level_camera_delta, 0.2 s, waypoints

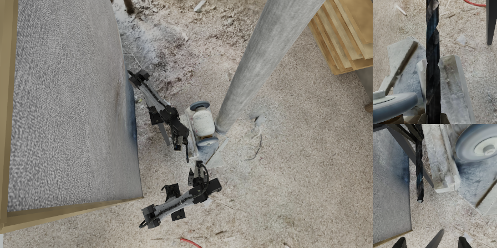R 50 1254 91, -15 75 65, 99 16 5, 45. L -1 1326 259, 38 79 -49, -90 43 -2, 12. Camera 2701, 0 96 27, 100 0 0

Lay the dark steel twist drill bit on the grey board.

R493502497500498505499 L518475481494499487488
